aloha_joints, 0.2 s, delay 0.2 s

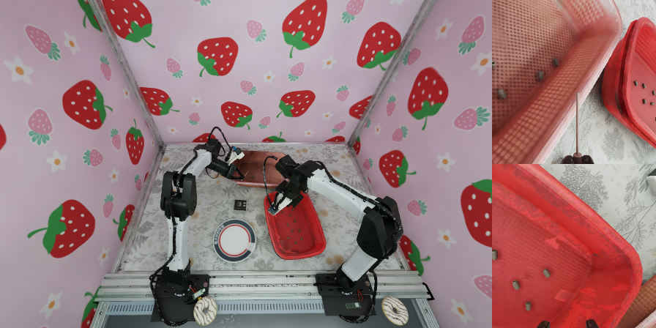R joints 34 97 82 -64 -7 -100, 281 -89 131, 8 20 -98, 70 69 20, 22. L joints -12 127 106 -60 53 28, 419 82 118, -7 -81 -59, -67 -40 63, 4. Camera -124 63 878, 63 0 -77, -1 -100 0
[-0.207, 2.216, 1.844, -1.040, 0.926, 0.491, 0.05, 0.600, 1.701, 1.437, -1.123, -0.115, -1.751, 0.24]

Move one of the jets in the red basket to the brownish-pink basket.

[-0.209, 2.220, 1.856, -1.050, 0.922, 0.494, 0.00, 0.532, 1.685, 1.192, -1.119, -0.175, -1.700, 0.24]
